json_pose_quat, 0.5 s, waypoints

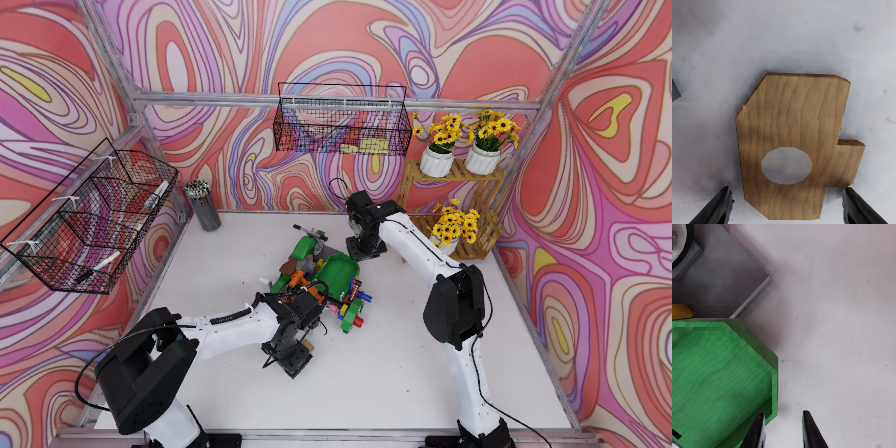R 454 -74 120, 26 8 -96, 30 -95 0, 22. L 190 119 15, -1 -1 -100, -62 -79 1, 66. Camera -90 15 818, 70 -1 -72, 0 -100 2
{"right": {"position": [0.454, -0.074, 0.120], "rotation": [0.021, -0.979, -0.150, -0.138], "gripper": 0.022}, "left": {"position": [0.190, 0.119, 0.015], "rotation": [0.005, 0.945, -0.327, -0.002], "gripper": 0.066}}

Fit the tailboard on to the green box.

{"left": {"position": [0.191, 0.121, 0.013], "rotation": [0.001, 0.943, -0.332, 0.006], "gripper": 0.068}}
